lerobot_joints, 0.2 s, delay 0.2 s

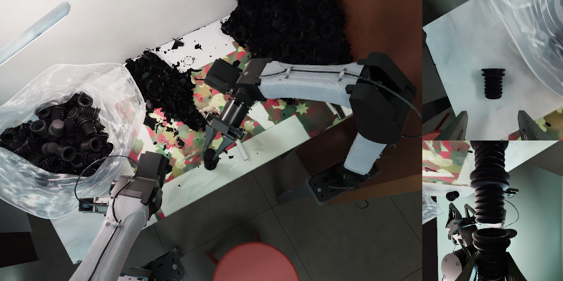R joints 34 108 72 -46 -65 99, 205 15 128, -47 78 -41, -86 -51 1, 29. L joints -37 80 43 -62 -31 -105, 191 274 62, 21 48 -85, 91 -41 0, 58. Camera 51 91 798, 26 -13 -96, -45 -89 0
{"right_j1.pos": 34.2, "right_j2.pos": 107.5, "right_j3.pos": 71.6, "right_j4.pos": -46.4, "right_j5.pos": -65.5, "right_j6.pos": 99.3, "right_grip.pos": 31, "left_j1.pos": -37.4, "left_j2.pos": 79.6, "left_j3.pos": 43.3, "left_j4.pos": -62.0, "left_j5.pos": -30.9, "left_j6.pos": -105.3, "left_grip.pos": 63}

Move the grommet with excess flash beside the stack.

{"right_j1.pos": 33.9, "right_j2.pos": 107.6, "right_j3.pos": 69.8, "right_j4.pos": -43.3, "right_j5.pos": -65.8, "right_j6.pos": 99.8, "right_grip.pos": 26, "left_j1.pos": -37.4, "left_j2.pos": 79.6, "left_j3.pos": 43.3, "left_j4.pos": -62.0, "left_j5.pos": -30.9, "left_j6.pos": -105.3, "left_grip.pos": 63}
